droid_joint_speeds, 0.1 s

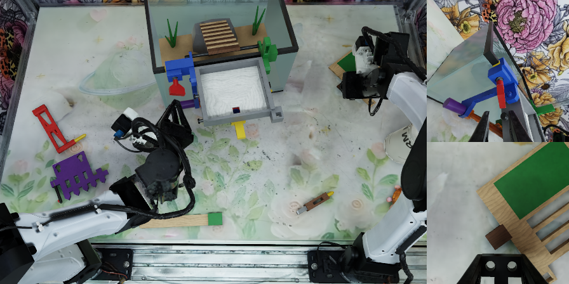R joints -8 112 74 -27 -5 -9, 452 -347 42, 44 4 -90, 5 -100 -2, 42. L joints -53 79 28 43 -50 -66, 314 101 192, 99 -5 -10, 6 -52 85, 23. Camera -1 3 844, 34 2 -94, 1 -100 -2

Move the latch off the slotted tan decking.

[0.14, -0.42, -0.56, 0.10, -0.01, 0.07, 1.00, 0.00, 0.00, 0.00, 0.00, 0.00, 0.00, 0.75]
